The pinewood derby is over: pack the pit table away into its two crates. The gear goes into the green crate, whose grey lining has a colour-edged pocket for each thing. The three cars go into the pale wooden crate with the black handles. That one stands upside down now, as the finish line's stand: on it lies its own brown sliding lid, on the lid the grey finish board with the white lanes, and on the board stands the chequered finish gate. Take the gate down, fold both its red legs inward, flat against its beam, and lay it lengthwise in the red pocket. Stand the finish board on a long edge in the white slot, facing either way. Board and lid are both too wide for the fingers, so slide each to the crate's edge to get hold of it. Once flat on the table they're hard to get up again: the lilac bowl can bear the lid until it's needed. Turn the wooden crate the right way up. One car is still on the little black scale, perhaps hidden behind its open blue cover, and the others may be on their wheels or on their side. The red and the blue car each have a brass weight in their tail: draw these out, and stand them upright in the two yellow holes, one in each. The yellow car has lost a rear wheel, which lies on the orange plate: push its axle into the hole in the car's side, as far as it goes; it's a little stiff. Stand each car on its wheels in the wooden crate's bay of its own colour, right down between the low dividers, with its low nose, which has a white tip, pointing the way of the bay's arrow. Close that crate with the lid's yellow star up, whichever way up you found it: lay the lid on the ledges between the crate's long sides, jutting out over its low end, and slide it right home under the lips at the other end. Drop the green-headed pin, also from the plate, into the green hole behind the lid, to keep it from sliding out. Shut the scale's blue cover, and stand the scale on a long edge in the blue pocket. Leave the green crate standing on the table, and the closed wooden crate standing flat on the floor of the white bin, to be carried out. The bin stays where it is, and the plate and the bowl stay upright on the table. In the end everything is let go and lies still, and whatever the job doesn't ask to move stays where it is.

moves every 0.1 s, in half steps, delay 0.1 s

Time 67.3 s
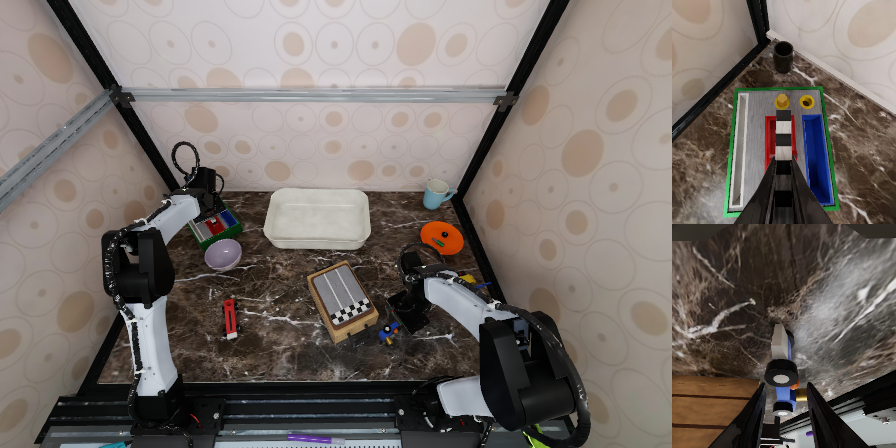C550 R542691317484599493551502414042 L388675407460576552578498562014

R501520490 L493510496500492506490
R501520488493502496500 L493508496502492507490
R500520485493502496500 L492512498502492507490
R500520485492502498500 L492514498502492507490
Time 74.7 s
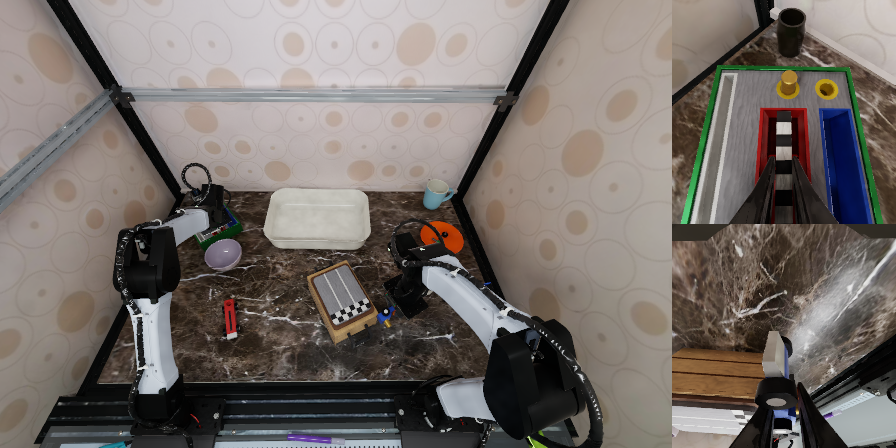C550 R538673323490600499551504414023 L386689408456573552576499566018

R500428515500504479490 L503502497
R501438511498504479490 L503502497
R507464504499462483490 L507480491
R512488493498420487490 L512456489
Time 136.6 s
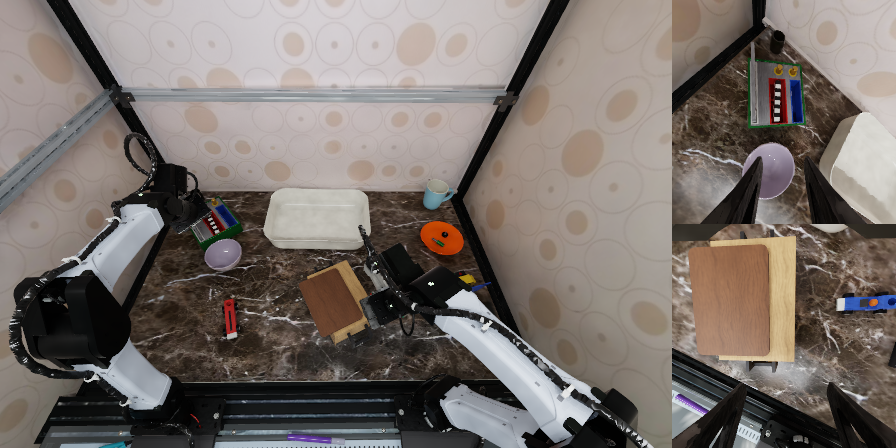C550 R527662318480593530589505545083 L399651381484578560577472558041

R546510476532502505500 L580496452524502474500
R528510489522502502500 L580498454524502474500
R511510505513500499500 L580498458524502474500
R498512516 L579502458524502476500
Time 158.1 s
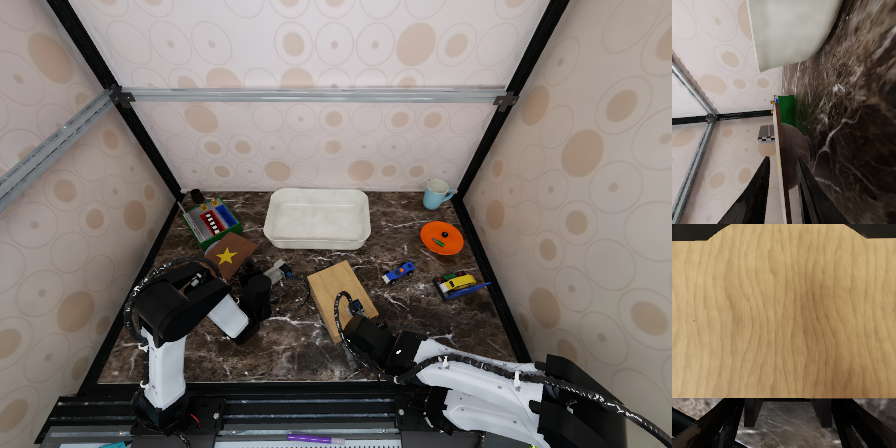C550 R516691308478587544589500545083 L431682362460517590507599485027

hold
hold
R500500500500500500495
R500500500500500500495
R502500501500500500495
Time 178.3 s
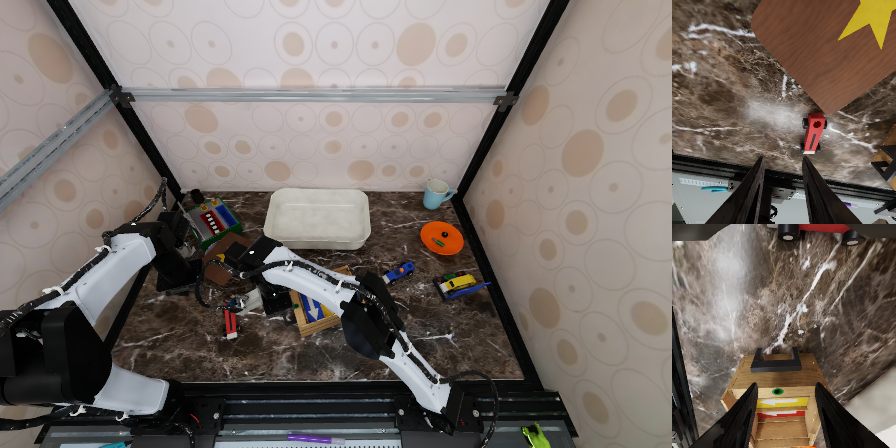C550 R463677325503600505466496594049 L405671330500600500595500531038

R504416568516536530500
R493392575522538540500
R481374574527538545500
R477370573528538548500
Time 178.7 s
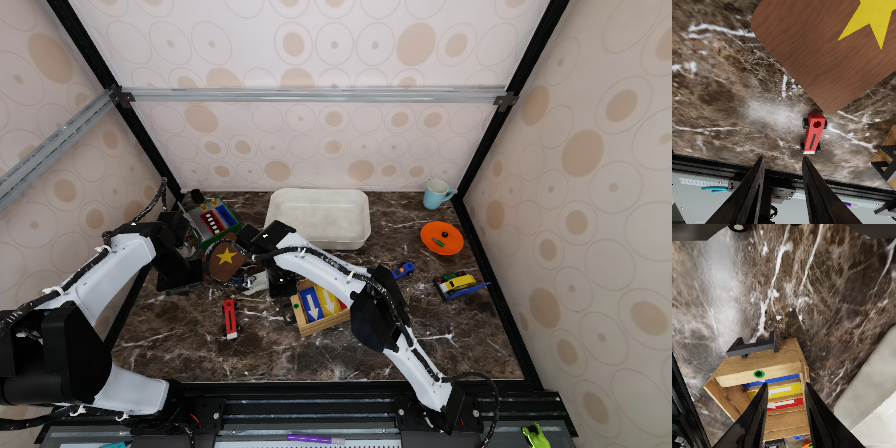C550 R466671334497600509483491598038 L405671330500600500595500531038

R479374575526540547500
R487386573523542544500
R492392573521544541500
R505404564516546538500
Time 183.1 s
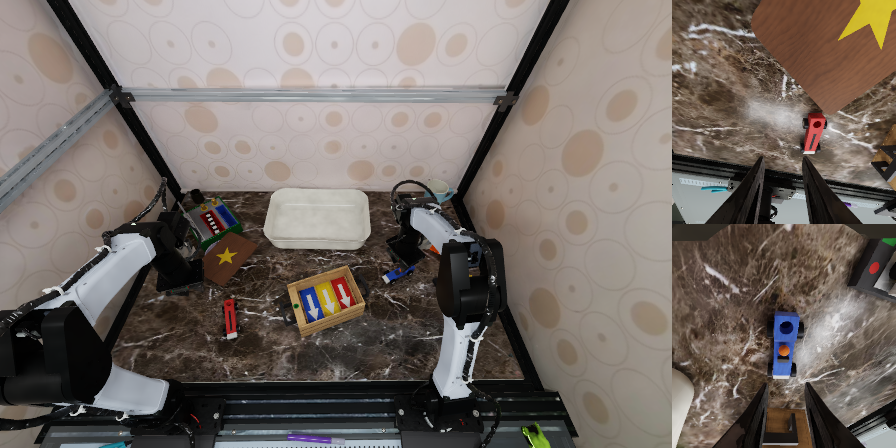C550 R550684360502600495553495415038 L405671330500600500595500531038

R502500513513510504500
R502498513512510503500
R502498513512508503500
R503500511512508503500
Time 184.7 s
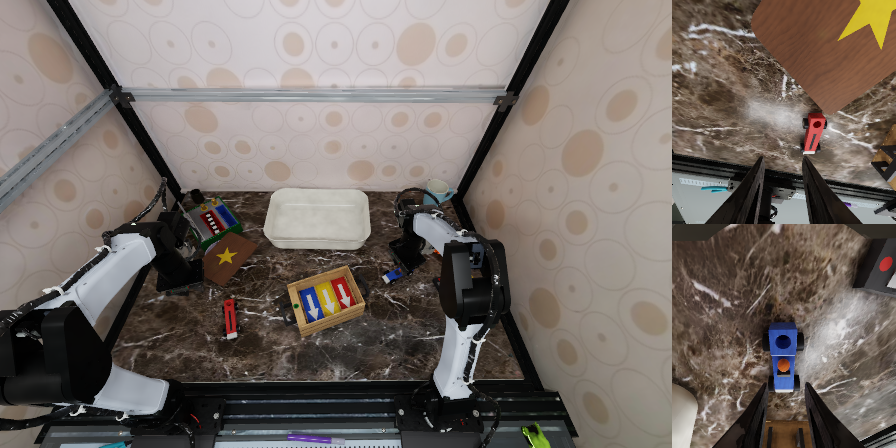C550 R552687361501600499546499411038 L405671330500600500595500531038

hold
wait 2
R500514500 L523514486510500501500
R499526502 L546526471520502502500
R500536500 L559534461526500503500
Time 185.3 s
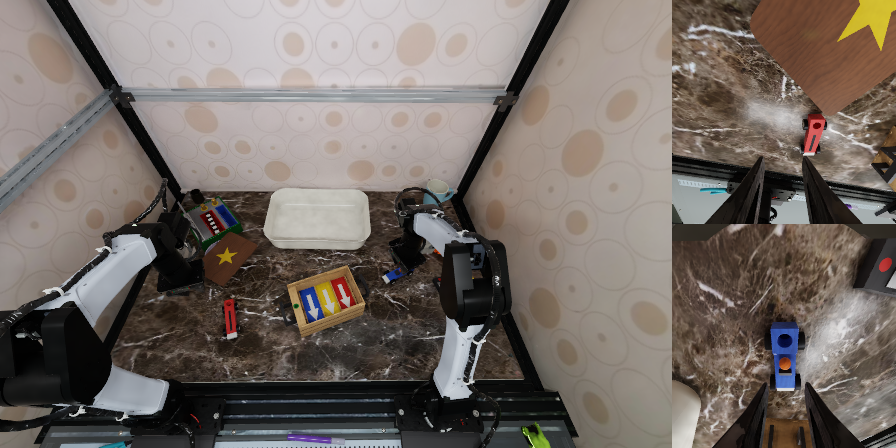C550 R551687361501600500545500411038 L406673329500600501595500530038

R500544500 L566528467533498501500
R500548500 L560526480535494502500
R500550500497498497500 L552528486533490501500
R501550498 L537522494527490499500
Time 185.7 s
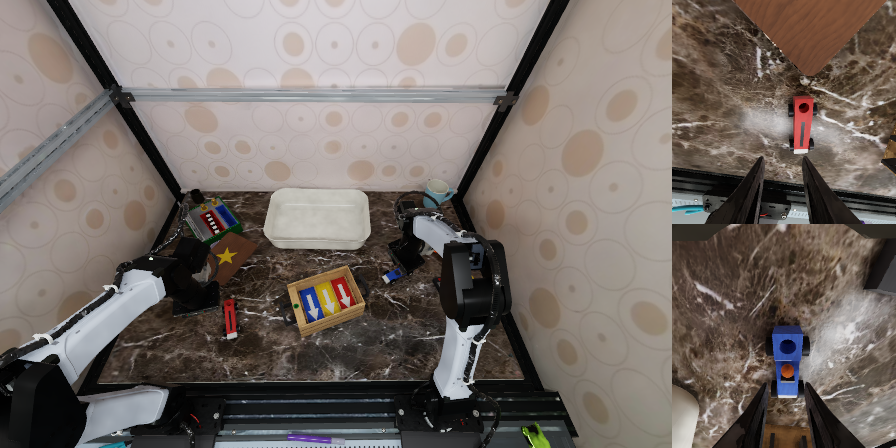C550 R551690362501600503545502411038 L417678321499599513597498526038

R502544494494498498500 L524522505523488500500
R504538495494498498500 L516524511519490499500
R504534495494498498500 L514528508515492500500
R502530494492500498500 L510526507513494499500
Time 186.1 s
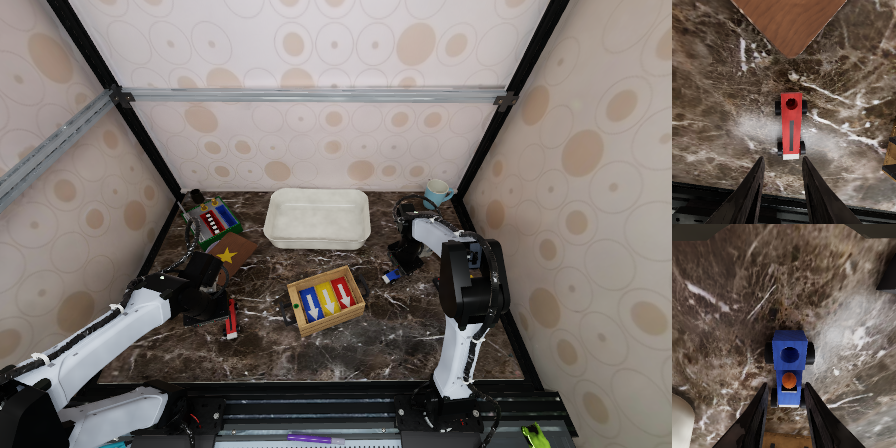C550 R551692362500600503545503411038 L421682319498598521596496528038

R502530492492498498500 L510520509513494499500
R503532490492498498500 L508518509513496499500
R503532490492498498500 L509518507511496499500
R502528492492498498500 L507518504511498499500
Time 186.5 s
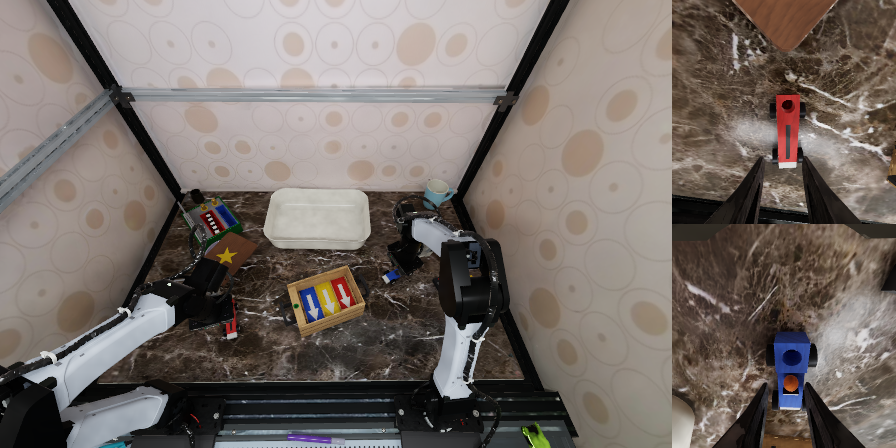C550 R551694362500600503545503411038 L423685319497597524596495529038

R502518494 L507516504509498498500
R502506499 L505510504508498500500
L503506503506498500500
L501504502506498500500
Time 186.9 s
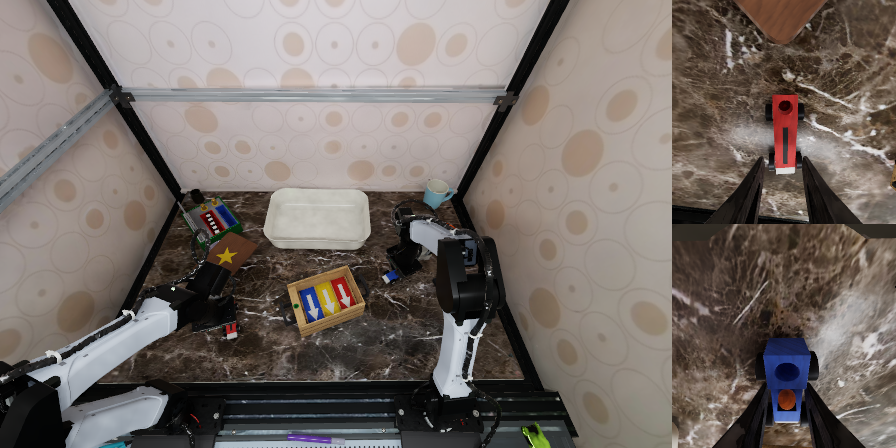C550 R551697361501600500546500411038 L424687320498597526596495529038

L500504500
L500504500
hold
hold
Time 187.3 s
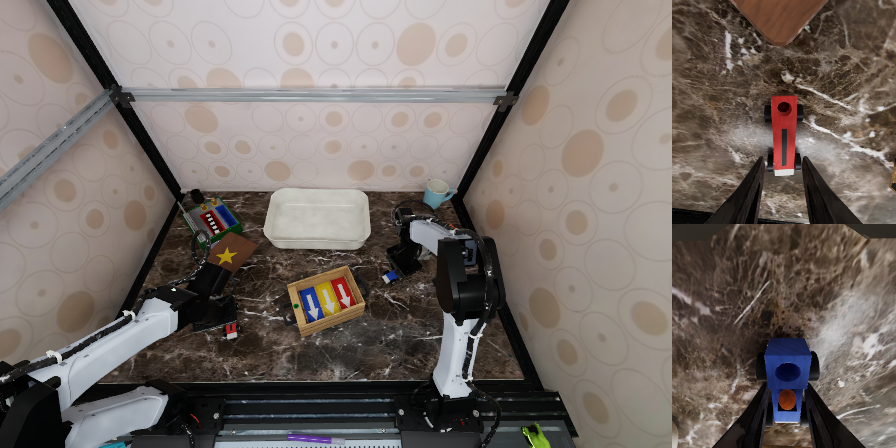C550 R551697361501600500546500411038 L424688320497596527595494529038

hold
hold
hold
hold
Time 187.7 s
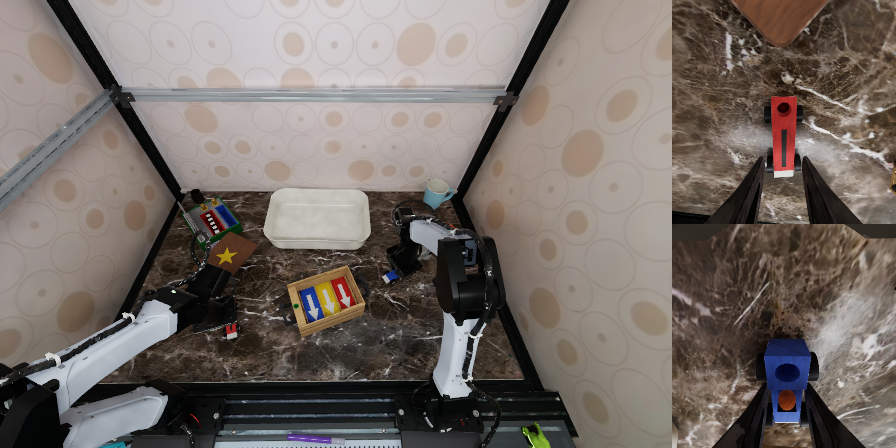C550 R552697361501600500546500411038 L424688320497596529595494530038

hold
hold
R500498500500502500478
R500498500500502500478
R500498500500500500488
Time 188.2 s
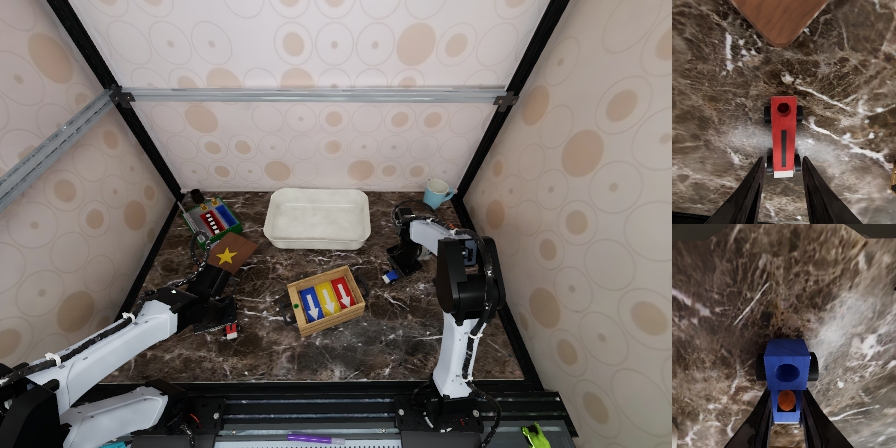C550 R552697361501600500546500411027 L424688320497596529595494530038

R500498500500500500491
R499498502500502500491
R499498502500502500491
R496468501500498500490
R492438500502496501490
R487414501502494501490
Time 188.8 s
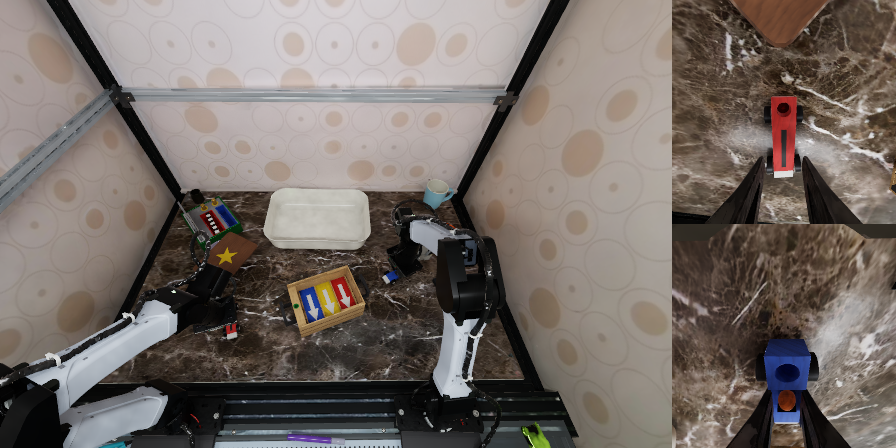C550 R552696361501600499546499411026 L424688320497596529595494530038

R472398496506486500490
R458390488506476502490
R450396477504470501490
R447404474502466501490
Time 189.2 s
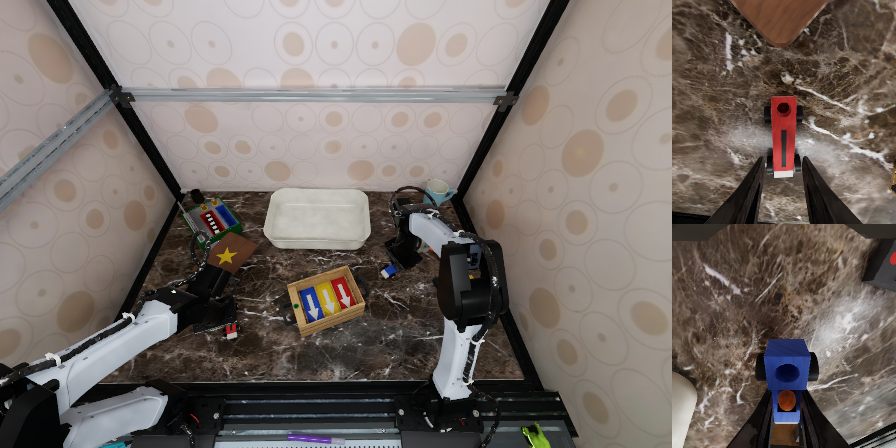C550 R548685360502600500552499415026 L424688320497596529595494530038

R446410470500464500490
R450416471500466500490
R444418470502462501490
R443418467501460502490
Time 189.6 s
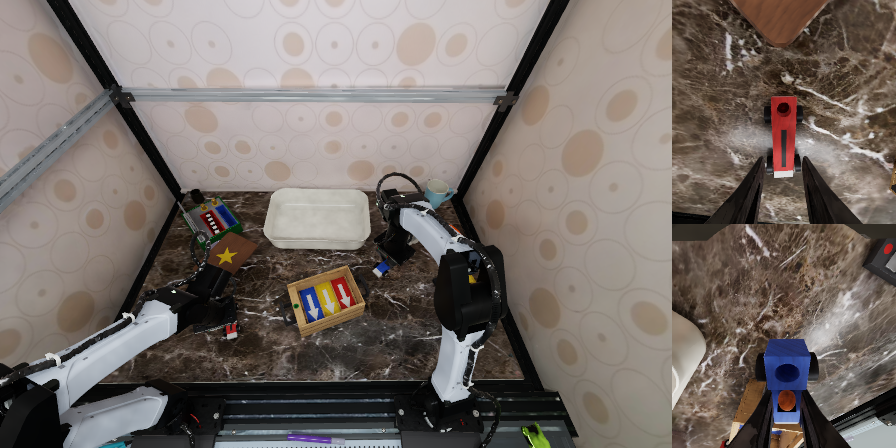C550 R538673357502600500567499426026 L424688320497596529595494530038

R452430472501466502490
R448434471503462503490
R441436466503460503490
R452446472503466503490
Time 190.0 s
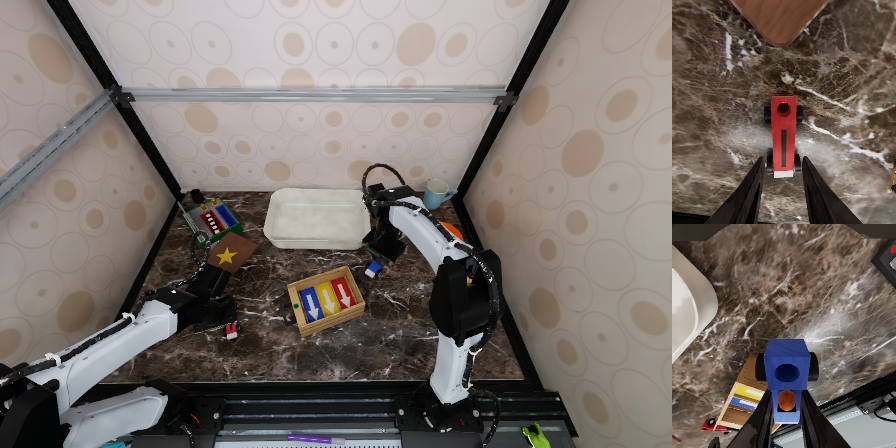C550 R529666352502600499580498440026 L424688320497596529595494530038

R444444471505462504490
R442446469503460503490
R431446466507454506490
R421450463509450507490
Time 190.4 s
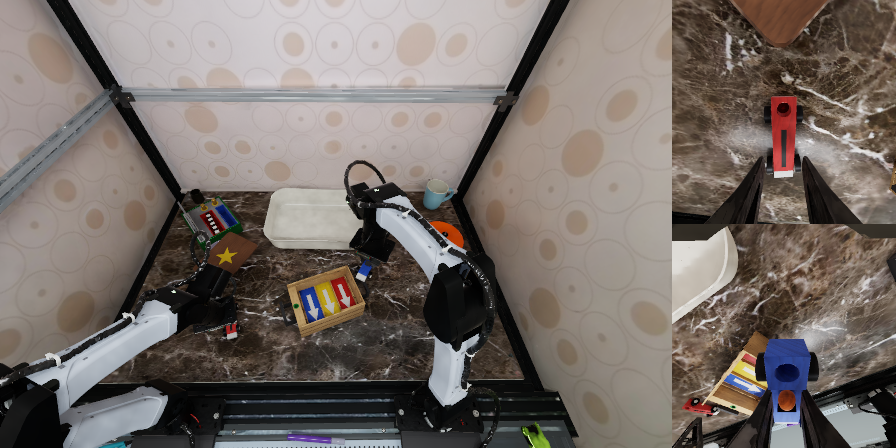C550 R521661349502600500589498454026 L424688320497596529595494530038

R424460462509448507490
R427462465512450510490
R424466468512450510490
R421470469511450512490
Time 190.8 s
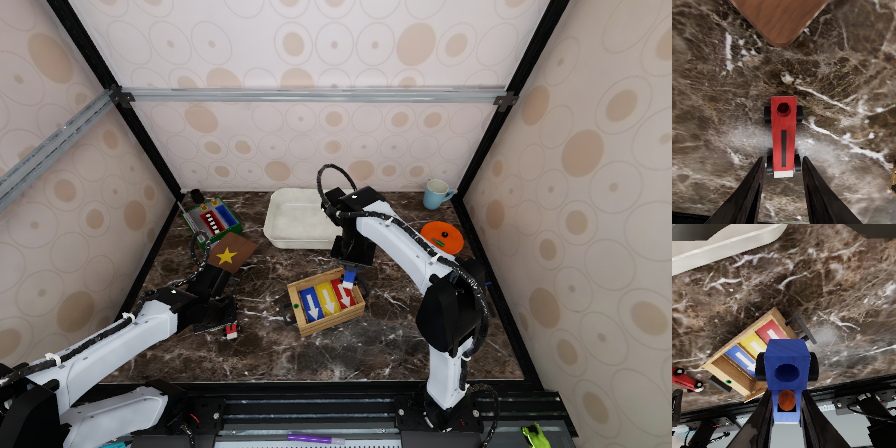C550 R509659342501600501598499479026 L424688320497596529595494530038

R419480471510448509490
R416490472508448509490
R416508474503448505490 L499516504
R415526478499450502490 L498534508
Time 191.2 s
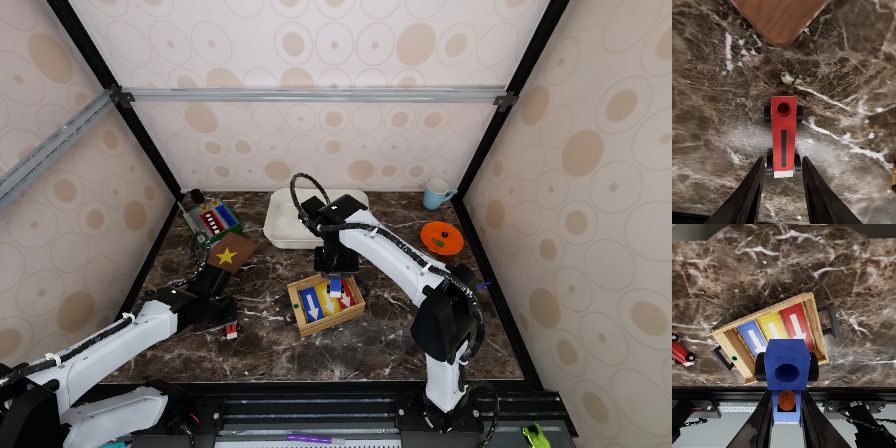C550 R498657335499600504600501504026 L424688320497596529595494530038

R437528488498464501490 L497532510
R443536488498468501490 L499532516
R449532490498470501490 L504524524507500498500
R447532489497470503490 L502526523507498498500
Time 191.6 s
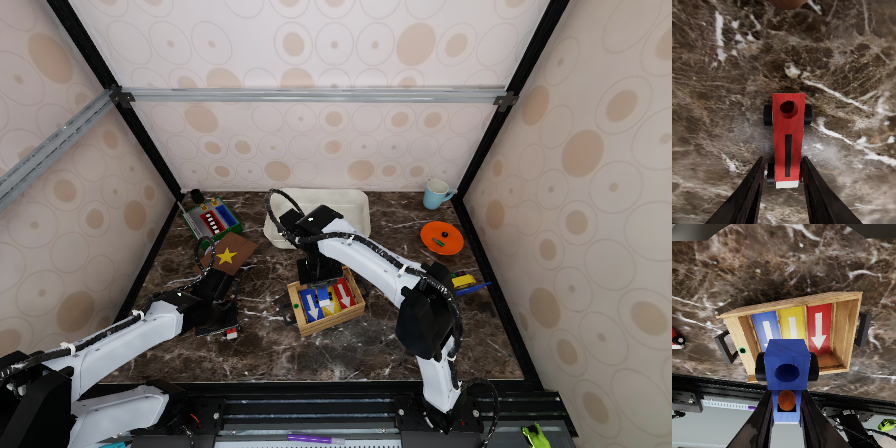C550 R489663332501600501597499523026 L424693319497596526595495530038

R453528491497476503490 L501522519
R464526496499484504490 L501512519
R474522503500490506490 L499506518
R479524502502494507490 L498504516
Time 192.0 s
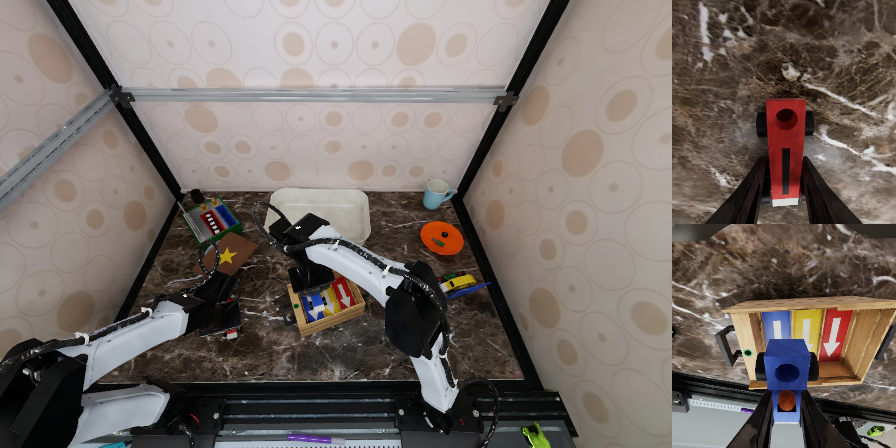C550 R485668330503600500594497533026 L424696320497596527595495529038

R482528499500494506490 L497504512
R484528498499494504490 L497506510
R482522499500494506490 L498506508
R482522499500496506490 L498506508
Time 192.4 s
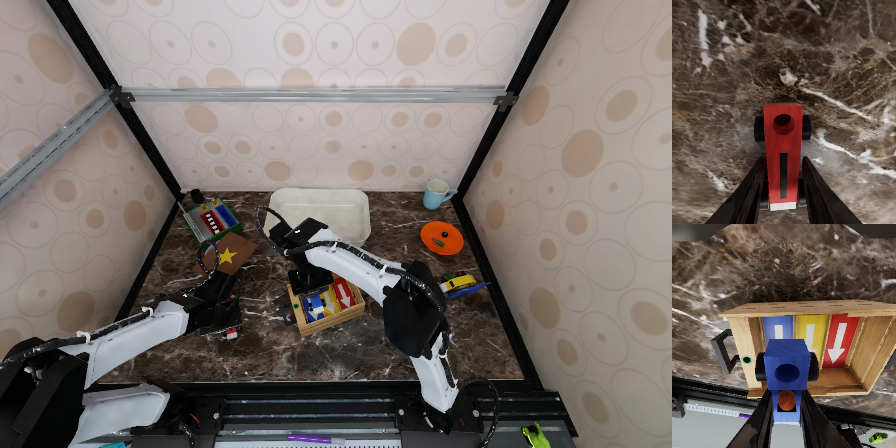C550 R484671331502600500594498534026 L424696321497596528595494530038

R484524498499496504490 L496504507
R484518498499496504490 L498502506
R484512498499496504490 L499502504
R487512496
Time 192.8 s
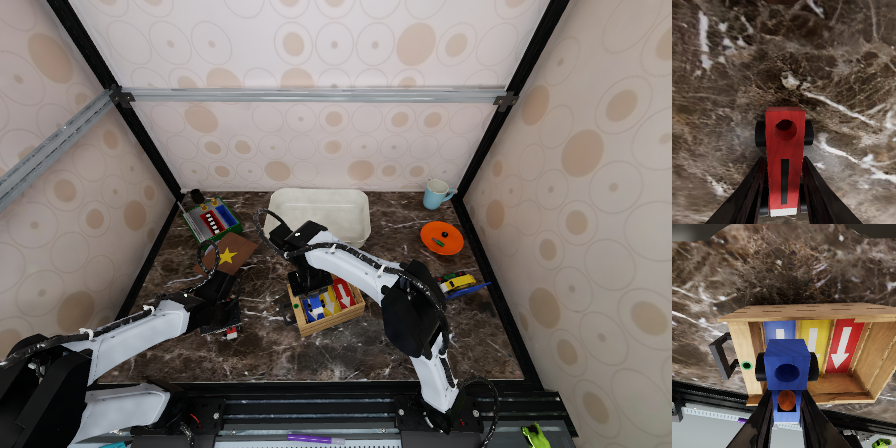C550 R484673331501600501594498534026 L424697322497596529595494531038

R489510495
R489510495
R489510495
R491510495
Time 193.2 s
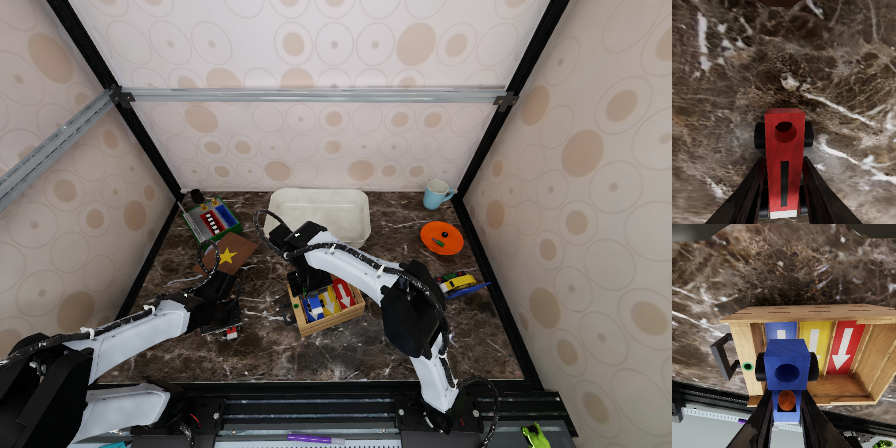C550 R483674331501600501594498535026 L424697322497596529595494530038

R493506496
R495502496
hold
hold
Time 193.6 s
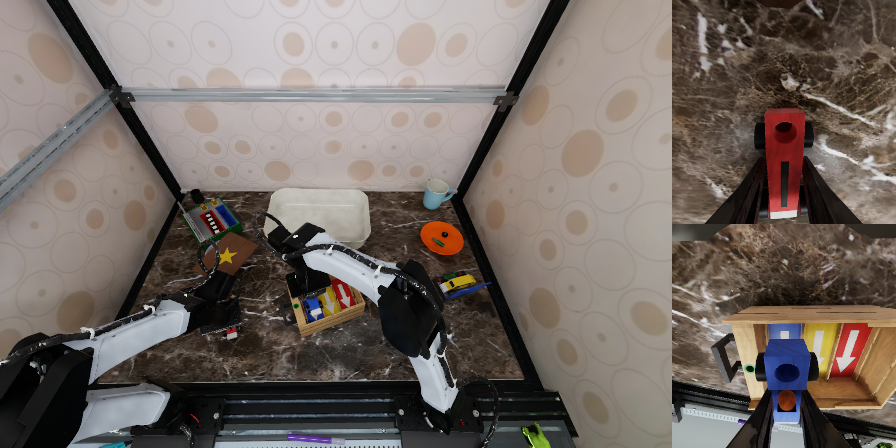C550 R482675330501600500593499536026 L424697322497596529595494530038

hold
hold
hold
R502510501 L500500500500500500478
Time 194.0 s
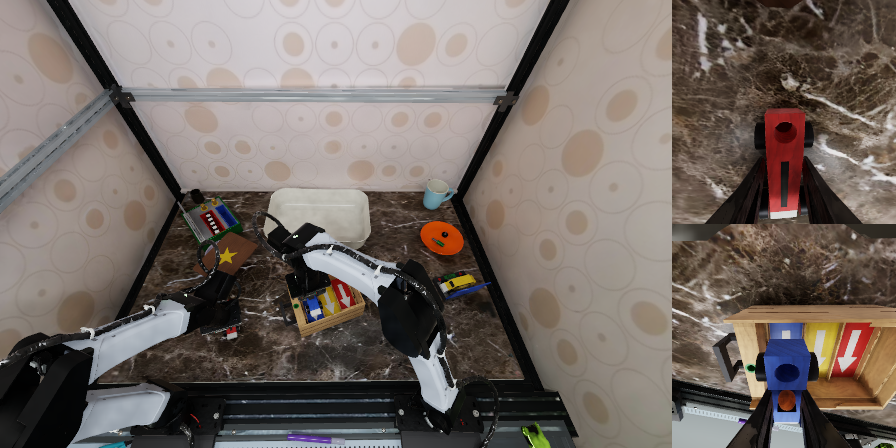C550 R482675330500600500593500536026 L424697322497596529595494530038

R502522501 L500500500500500500478
R502530501 L500500500500500500488
R501532502 L500500500500500500491
R496532505 L500500500500500500490
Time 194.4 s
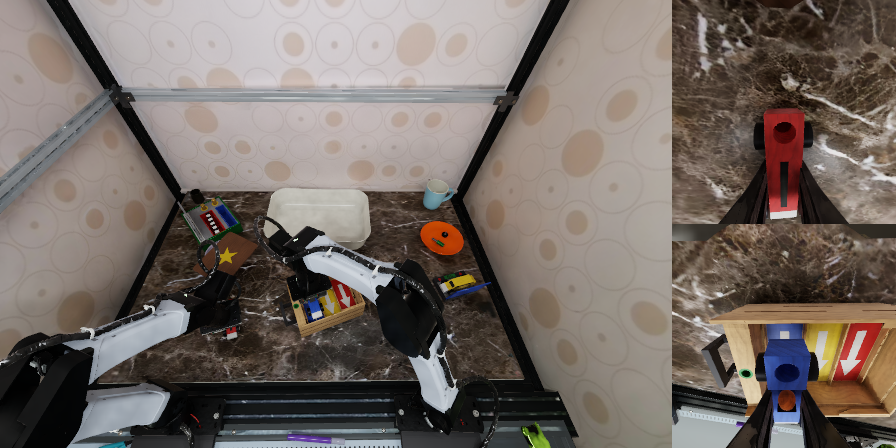C550 R483678330501600499593499536026 L424697322497596529595494530026

R496532505 L500500500500500500490
R496530507
R496528507
R496524505
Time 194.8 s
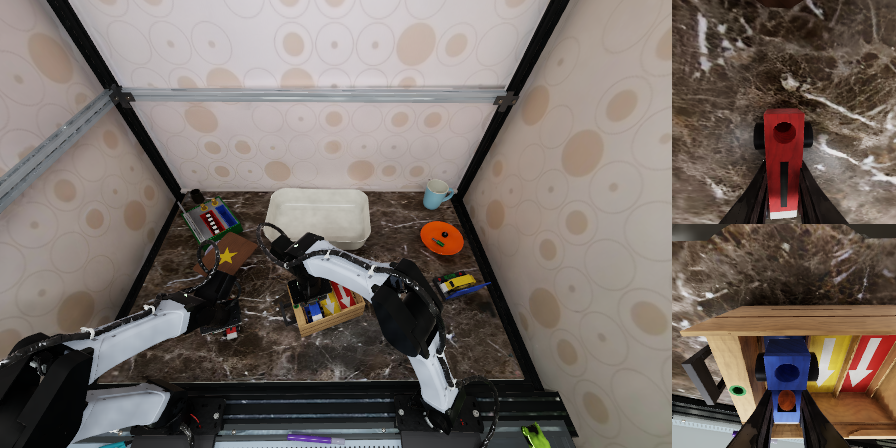C550 R483683330501600499593499536026 L424697322497596529595494530026

R496514505
R498506506
R498500506
hold
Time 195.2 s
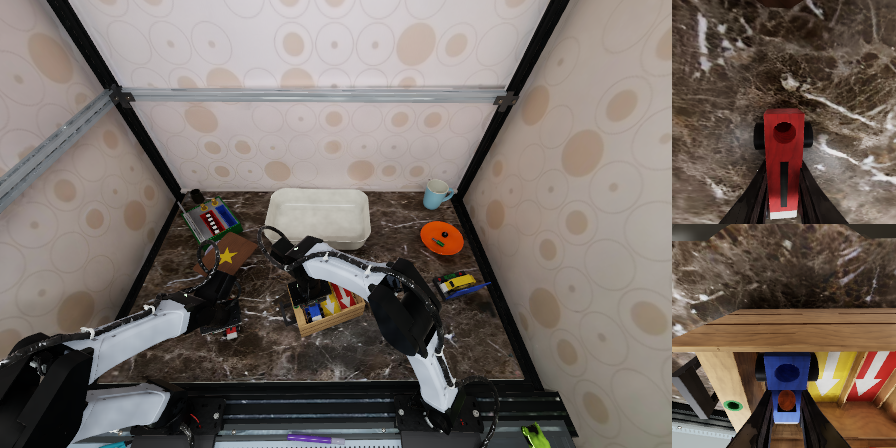C550 R482686330500600500593500536026 L424697322497596529595494530026

R501506502
R501512502
R501512502
R501514502
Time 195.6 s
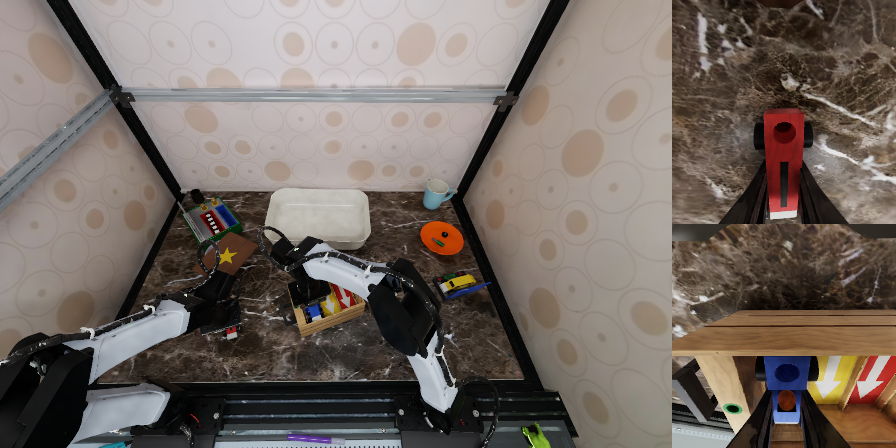C550 R482687330500600500593500536026 L424697322497596529595494530026

R501516504
R501512502
R501508502
R501502502
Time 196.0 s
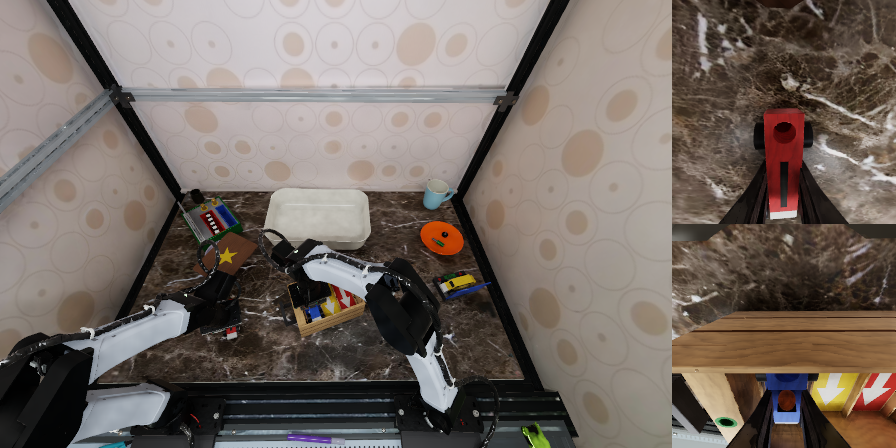C550 R482689330501600500593500536026 L424697322497596529595494530026

hold
hold
hold
hold
R501500502498500499514
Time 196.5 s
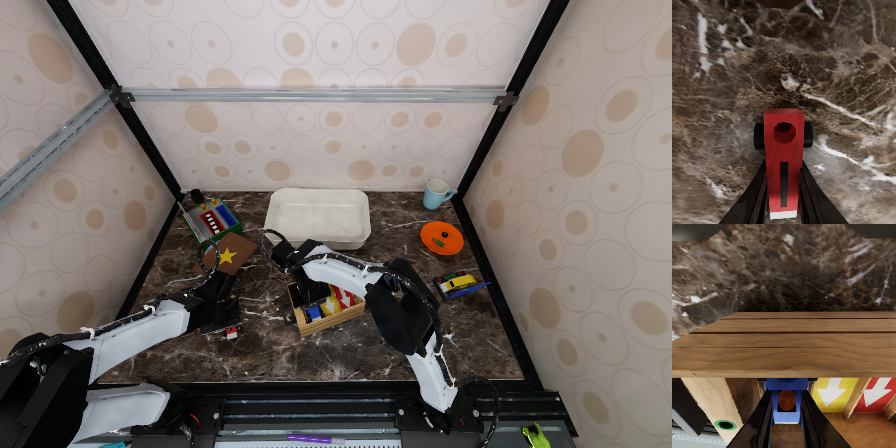C550 R482689330500600500593500536026 L424697322497596529595494530026

R501500502498500499507
hold
hold
hold
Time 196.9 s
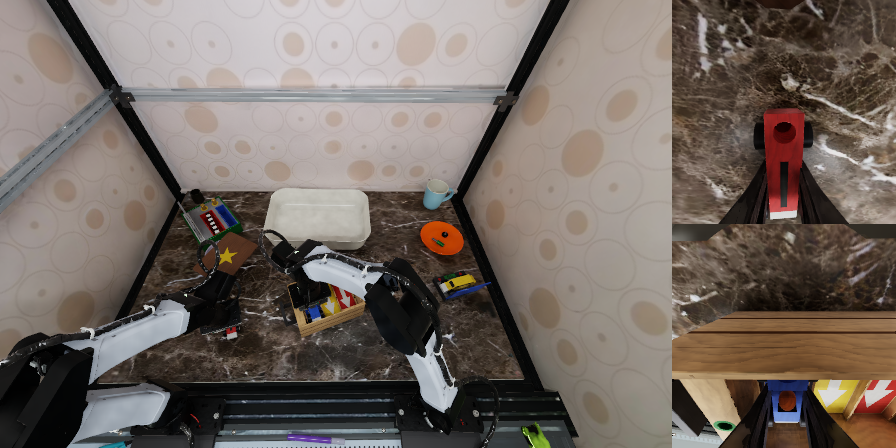C550 R482689330500600499593500537032 L424697322497596529595494530026

hold
R499496502
R499472502
R499448502
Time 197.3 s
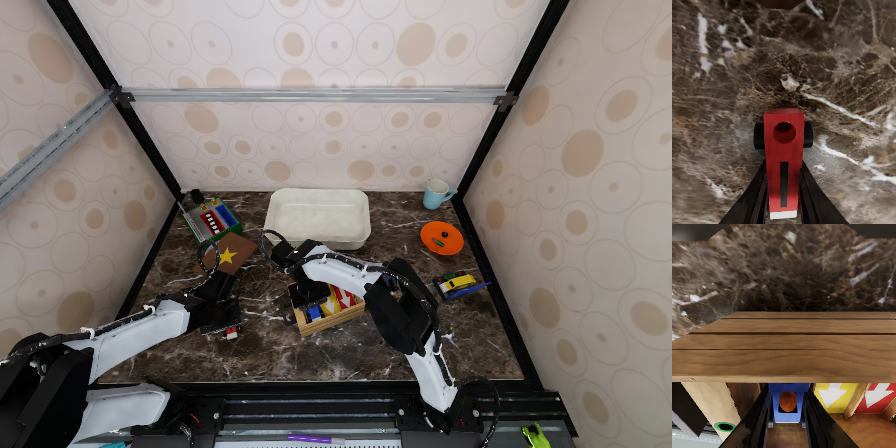C550 R482689330500600499593500537032 L424697322497596529595494530026

R500428500
R505418497
R510416493
R513410491
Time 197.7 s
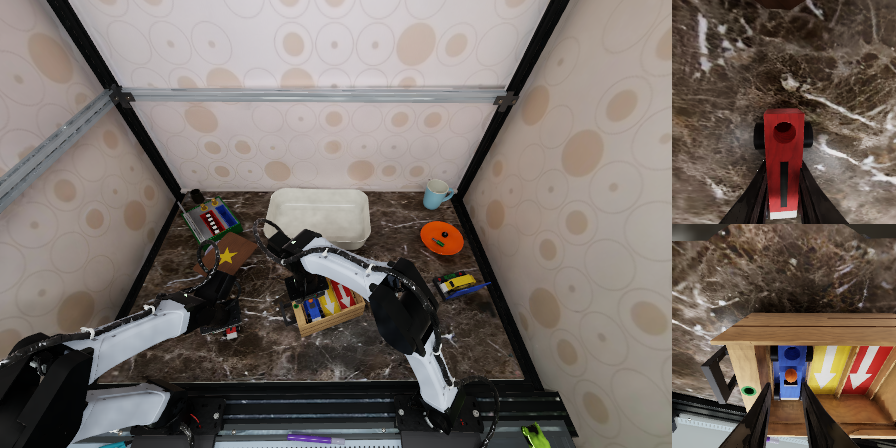C550 R480679331500600500593500537032 L424697322497596529595494530026

R538424505502506499493
R563440520504510499493
R584452532509514498500
R568460526509510498500
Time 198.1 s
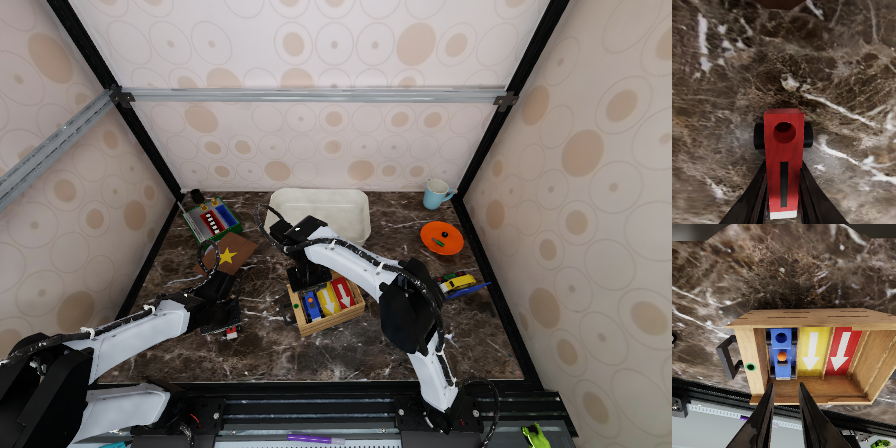C550 R484672334500600500594500534026 L424697322497596529595494530026

R565460527513508499500 L506470500
R566462529515508500500 L510442501
R576462534515508500500 L516416502
R582460546518512501500 L537404515
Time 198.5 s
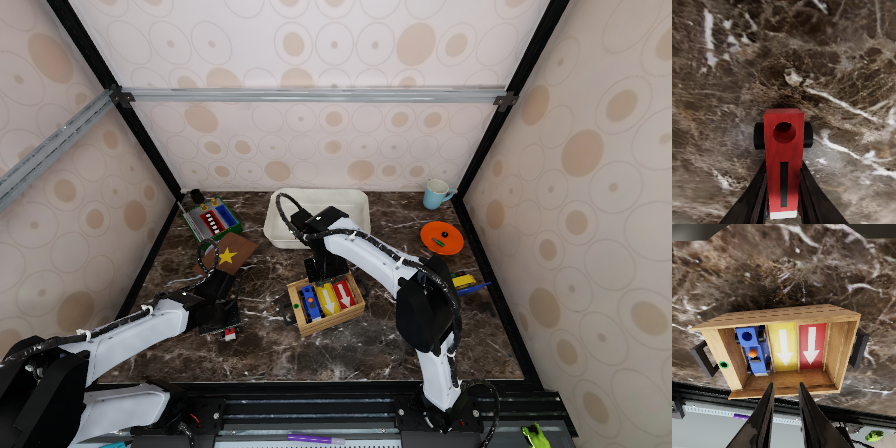C550 R495668338502600500596498528026 L424694321496596527595495530026

R583462551520512502500 L554410515
R580468548518510501500 L559424511
R578472547519510499500 L560434509498492501490
R577476549521510500500 L561440511498490501490
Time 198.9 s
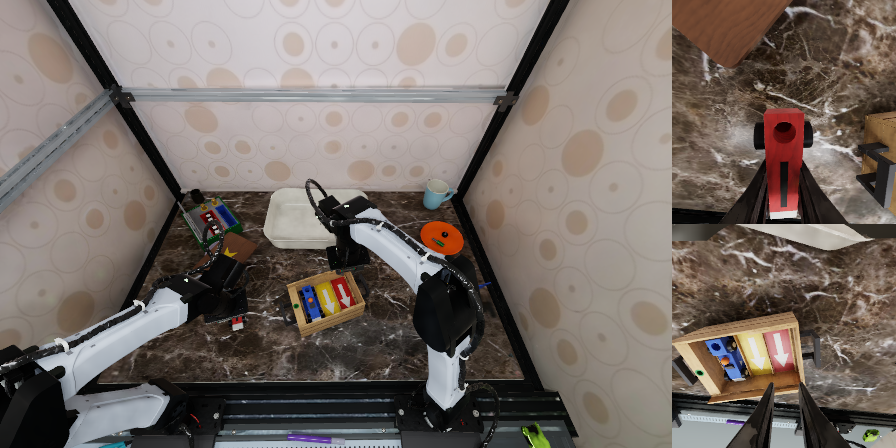C550 R508665345502600505598498519026 L433682324499596529596492527026

R578478547521510500500 L563442514499488502490
R579478550521510500500 L566444515501488502490
R579478552523510500500 L570446516501488502490
R577480551523510500500 L570448518501488502490
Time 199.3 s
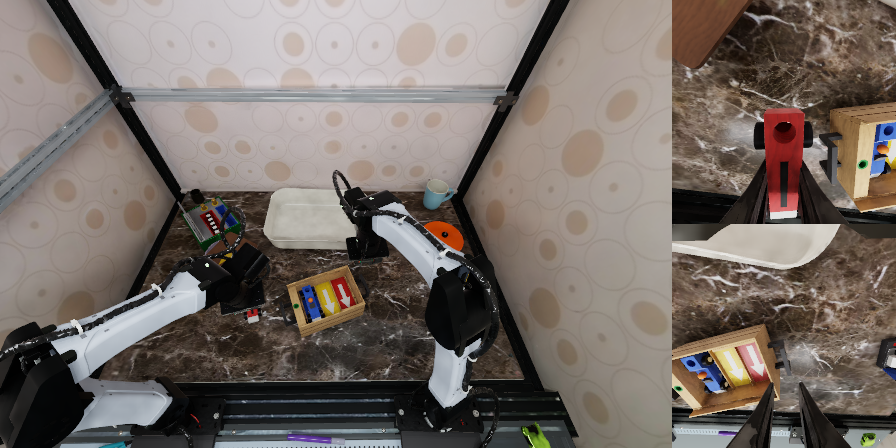C550 R521665352502600509599497512026 L445675327499596527596493528026

R577482549521510500500 L572452518504488501490
R578482554523510500500 L574454519504488501490
R576484553523510498500 L574458517504490501490
R579486552521510498500 L576462518503490503490
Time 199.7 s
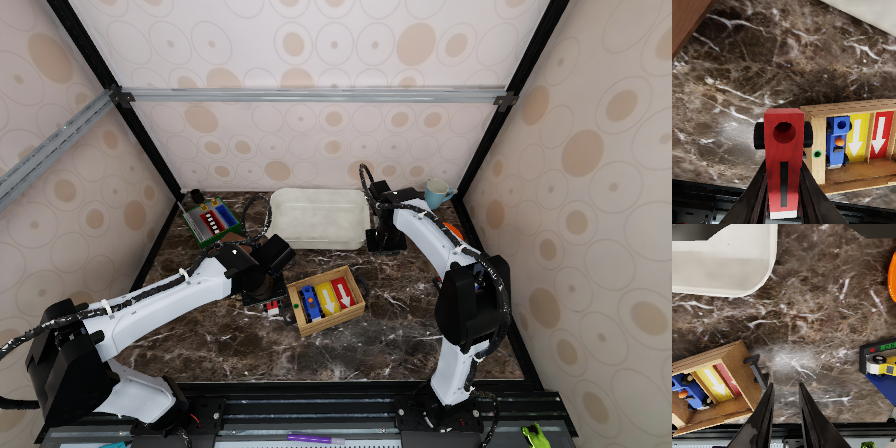C550 R534665359503599513600497504026 L458669330499596527595493529026

R576484553523510498500 L576464518503490503490
R576486553521510498500 L574466517503490503490
R576492555521510498500 L575470515504490501490
R576498555520510497500 L575472515503490503490
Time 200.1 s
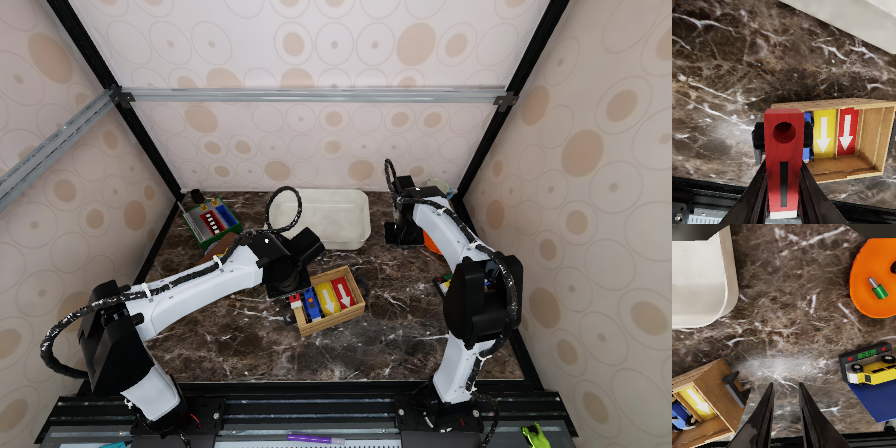C550 R547665366504598519600497496026 L473666333499596527595492531026

R573502556520510497500 L575476515503490503490
R574510561518510497500 L577484516503492503490
R574512563520510497500 L573490513501492502490
R573510565520512497500 L571492512501492504490
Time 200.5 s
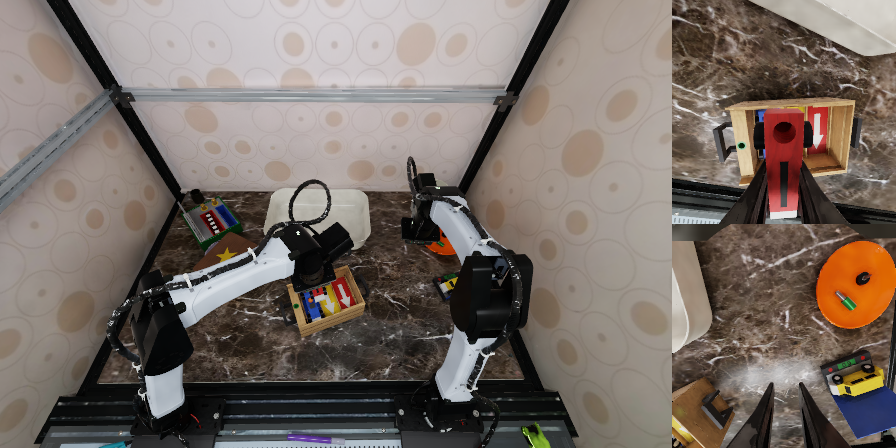C550 R561668373506597523599496488026 L489665337499596527594492532026

R572506568521512498500 L571500512503492503490
R571504570523512498500 L570508510503492503490
R571506570523510498500 L566514508503492505490
R572510568521510500500 L546526505503494505490
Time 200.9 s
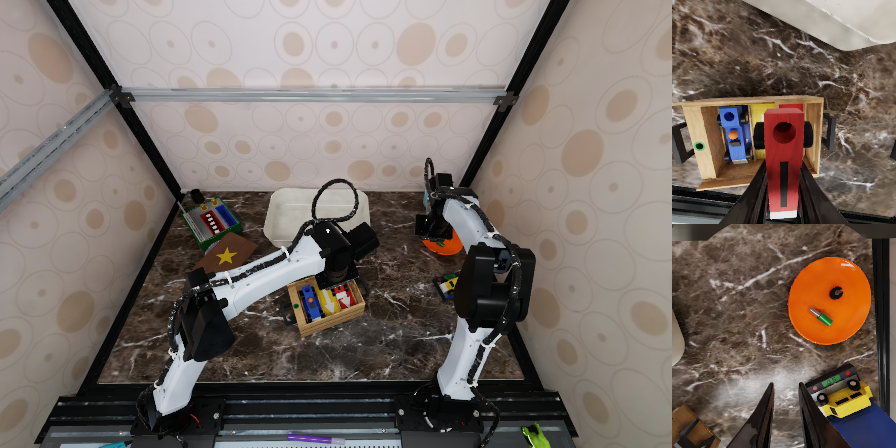C550 R572671379509596527598496481026 L501667340499596527594491534026

R571512570521510500500 L523536500503494505490
R570512570521510498500 L504540495500496506490
R568516567523510498500 L504524501503496503490
R568516567523510498500 L508512502506496502490
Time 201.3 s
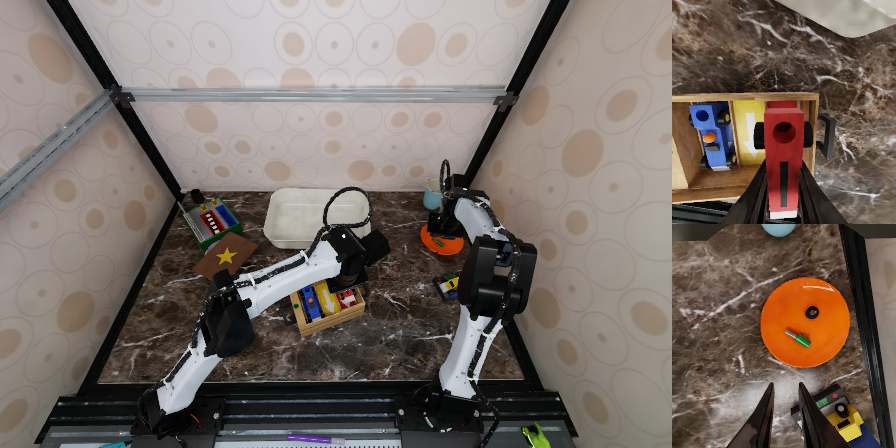C550 R584676386511595530597497474026 L505674340497597526594494535026

R565512564521510498500 L504504501506496502490
R549502555520508497500
R533504551520504497500
R522506546518502497500
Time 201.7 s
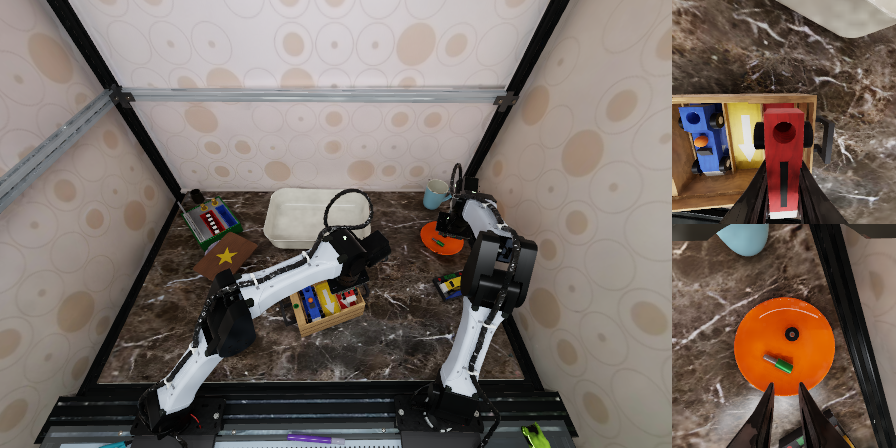C550 R594681391513594533595498468026 L506675340497596527593493536026

R520510545516502496500
R518510545515502498500
R518504540515502498500
R519498537515502498500
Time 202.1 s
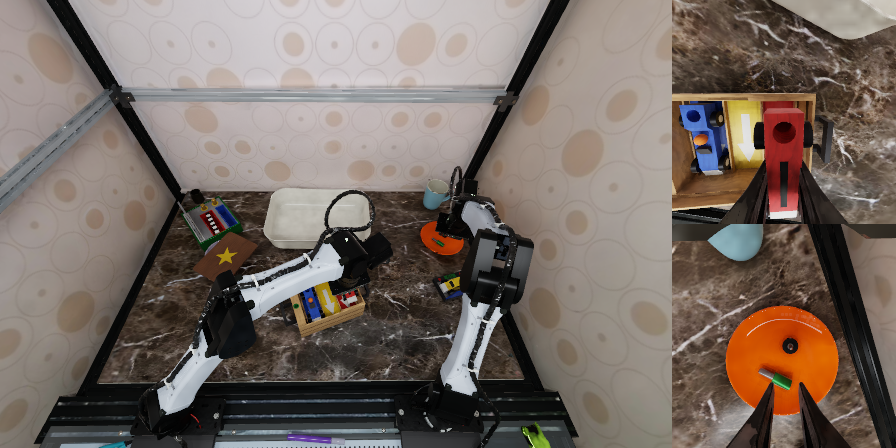C550 R595686394513593534595499468026 L506675340496596528593493536026

R517494534516502496500
R515494535514502496500
R515496535514502496500
R515496534513502498500
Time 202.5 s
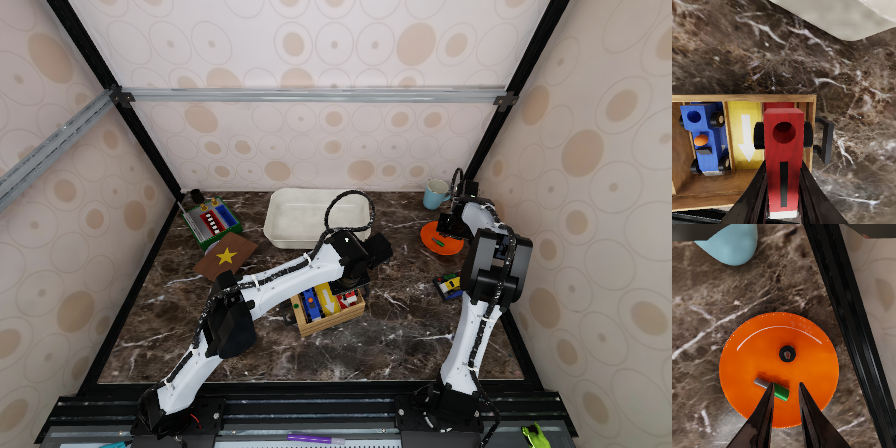C550 R597687396513593535594499467026 L506675340496596529593493536026

R513494529513502498500
R512488524511502497500
R510484524511500497500
R508484523511500497500
